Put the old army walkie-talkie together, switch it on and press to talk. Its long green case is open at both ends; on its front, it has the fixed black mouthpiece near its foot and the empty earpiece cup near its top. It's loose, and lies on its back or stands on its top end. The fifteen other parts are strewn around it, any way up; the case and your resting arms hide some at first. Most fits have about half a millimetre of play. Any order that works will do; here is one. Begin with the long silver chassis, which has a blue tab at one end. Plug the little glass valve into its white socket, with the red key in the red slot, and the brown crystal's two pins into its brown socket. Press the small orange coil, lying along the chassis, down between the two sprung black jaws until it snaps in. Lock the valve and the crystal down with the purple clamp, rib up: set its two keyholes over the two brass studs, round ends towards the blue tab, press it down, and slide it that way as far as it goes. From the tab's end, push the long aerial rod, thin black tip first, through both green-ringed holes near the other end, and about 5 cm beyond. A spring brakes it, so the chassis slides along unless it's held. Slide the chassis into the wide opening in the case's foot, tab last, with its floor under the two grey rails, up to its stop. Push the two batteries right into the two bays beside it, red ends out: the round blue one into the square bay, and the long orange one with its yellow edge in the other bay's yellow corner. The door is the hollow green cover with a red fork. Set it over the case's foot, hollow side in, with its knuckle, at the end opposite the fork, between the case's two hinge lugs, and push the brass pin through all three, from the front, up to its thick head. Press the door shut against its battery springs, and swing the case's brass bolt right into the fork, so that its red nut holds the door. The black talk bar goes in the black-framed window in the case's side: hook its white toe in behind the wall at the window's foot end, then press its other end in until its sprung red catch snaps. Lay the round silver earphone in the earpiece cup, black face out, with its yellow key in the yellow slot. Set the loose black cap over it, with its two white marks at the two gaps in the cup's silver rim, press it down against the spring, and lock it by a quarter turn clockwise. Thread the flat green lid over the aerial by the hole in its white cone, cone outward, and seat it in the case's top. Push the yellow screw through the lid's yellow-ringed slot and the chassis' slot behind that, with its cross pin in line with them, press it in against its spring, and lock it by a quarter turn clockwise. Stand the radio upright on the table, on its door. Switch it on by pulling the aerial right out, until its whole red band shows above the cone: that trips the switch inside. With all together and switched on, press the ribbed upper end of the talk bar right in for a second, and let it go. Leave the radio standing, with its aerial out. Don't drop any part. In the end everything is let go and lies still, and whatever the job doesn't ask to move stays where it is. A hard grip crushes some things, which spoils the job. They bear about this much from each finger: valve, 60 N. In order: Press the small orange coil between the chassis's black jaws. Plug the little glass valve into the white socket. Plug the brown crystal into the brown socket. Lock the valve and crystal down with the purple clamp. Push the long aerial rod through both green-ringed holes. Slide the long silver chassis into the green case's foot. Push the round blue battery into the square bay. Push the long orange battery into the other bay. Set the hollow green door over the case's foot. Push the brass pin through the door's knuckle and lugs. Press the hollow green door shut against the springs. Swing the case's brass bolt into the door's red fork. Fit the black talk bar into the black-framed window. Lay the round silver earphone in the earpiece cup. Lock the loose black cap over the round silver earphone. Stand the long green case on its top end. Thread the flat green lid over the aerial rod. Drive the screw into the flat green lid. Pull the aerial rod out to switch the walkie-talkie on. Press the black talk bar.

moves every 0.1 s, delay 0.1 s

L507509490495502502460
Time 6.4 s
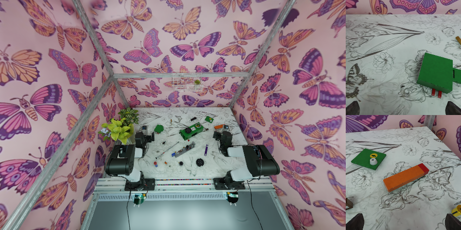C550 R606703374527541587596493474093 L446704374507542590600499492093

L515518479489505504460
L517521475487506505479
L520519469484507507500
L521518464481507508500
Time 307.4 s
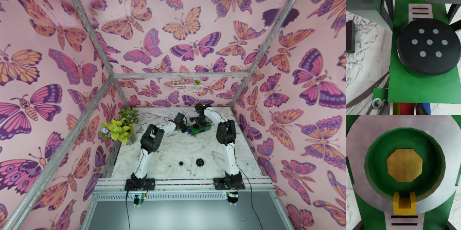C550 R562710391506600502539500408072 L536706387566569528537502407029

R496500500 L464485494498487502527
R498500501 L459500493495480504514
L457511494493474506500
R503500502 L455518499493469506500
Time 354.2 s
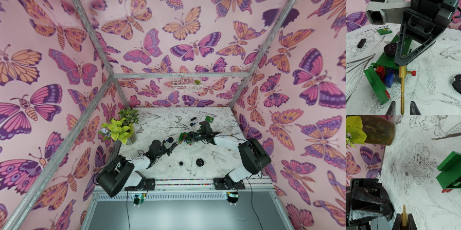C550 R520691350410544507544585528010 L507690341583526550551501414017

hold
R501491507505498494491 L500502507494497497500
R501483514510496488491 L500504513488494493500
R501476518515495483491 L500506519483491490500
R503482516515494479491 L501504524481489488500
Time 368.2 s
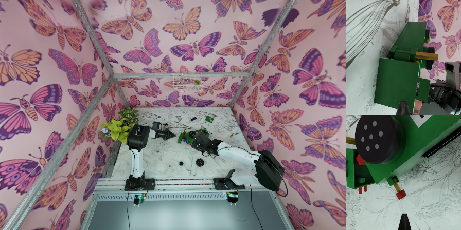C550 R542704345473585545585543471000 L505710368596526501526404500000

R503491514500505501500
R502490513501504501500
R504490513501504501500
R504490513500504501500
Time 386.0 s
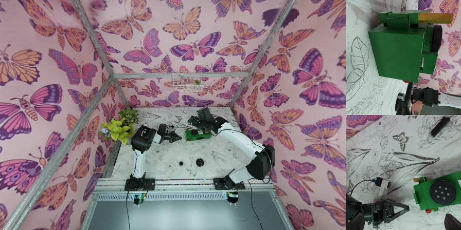C550 R541669373470576557590542490091 L518710362596526500526404499000

R516507539508479486500
R508504529507482490500
R507502531509481491500
R508501535511480491500
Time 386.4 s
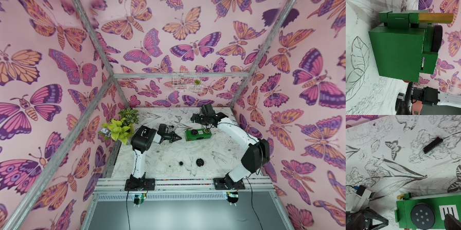C550 R547672383472577556595531506091 L518710362596526500526404499000

R506499532510484493500
R508503535510483492500
R507506536510482492500
R504504531509484494500
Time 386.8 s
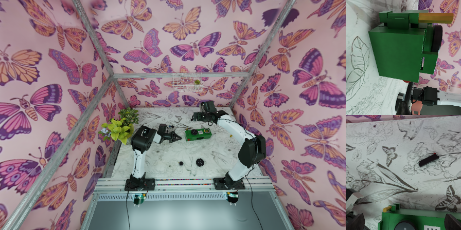C550 R551674393470575558595521522091 L518710362596526500526404499000

R506512530509485494500
R504518529509485494500
R502516526508487495500
R504526525507488496500
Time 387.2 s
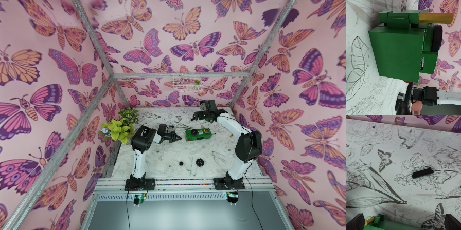C550 R554678401468574559593514533091 L518710362596526500526404499000

R503532522506489496500
R503536521506489497500
R503543519505490496500
R503545519505490497500
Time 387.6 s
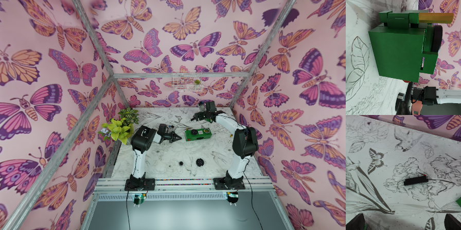C550 R557689407466572560590506543091 L518710362596526500526404499000

R502542518505491497500
R501531515504493499500
R500526513504493499500
R499523511504494500500
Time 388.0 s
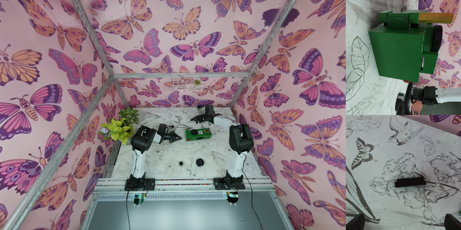C550 R558699412465572560588502548091 L518710362596526500526404499000

R500524510503494500500
R501526507501495500500
R501523505500496500500
R500520504500496500500
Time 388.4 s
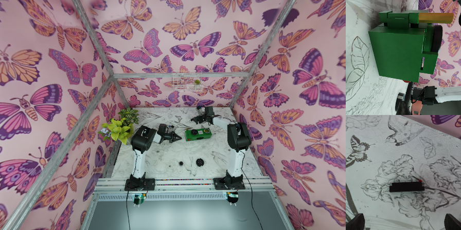C550 R559704415464570561586499551091 L518710362596526500526404499000

R500518503500497501500
R500518502500497501500
R501519502500497501500
R501520502499497500500
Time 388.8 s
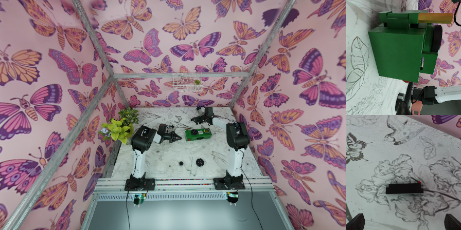C550 R559706416464570562585497553091 L518710362596526500526404499000

R500518501499497501500
R499514499498498501500
R499511499
R499510499
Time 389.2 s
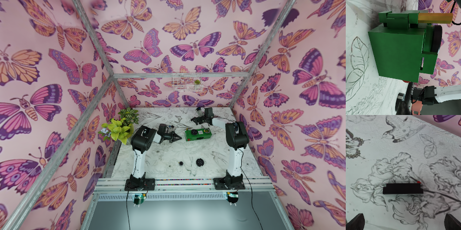C550 R559708416464570562584496554091 L518710362596526500526404499000

R499510499
R499510498
R499509498
R500507498
